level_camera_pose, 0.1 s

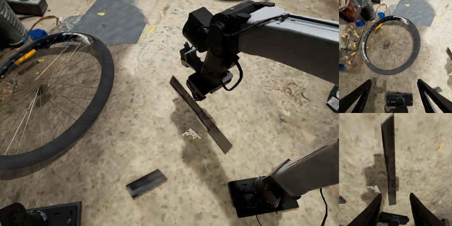R 133 448 266, 4 100 4, 82 -5 56, 59. L -387 236 173, -5 88 47, 99 -2 15, 95. Camera 546, 6 91 40, 100 -6 0
R533612316504600504582495556059 L403559293495588547599498515095

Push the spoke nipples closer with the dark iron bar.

R533602312500600499582500557059
